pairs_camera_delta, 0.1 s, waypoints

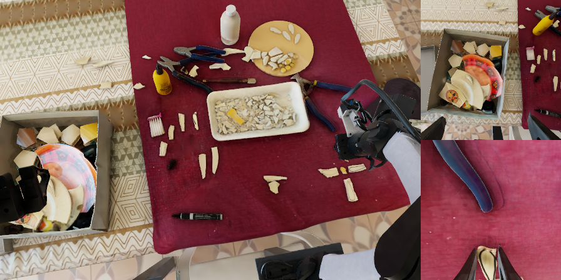R 364 17 746, 2 7 100, 99 -16 -1, 23. L -316 67 431, -11 -20 97, 98 -18 7, 92. Camera 743, -1 -30 -95

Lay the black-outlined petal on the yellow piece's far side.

R: position x=-5 y=-2 z=-4 rotation rx=+2.2 ry=-1.6 rz=-0.6 grip=-11 | L: position x=+0 y=+0 z=+0 rotation rx=+0.1 ry=+0.0 rz=+0.0
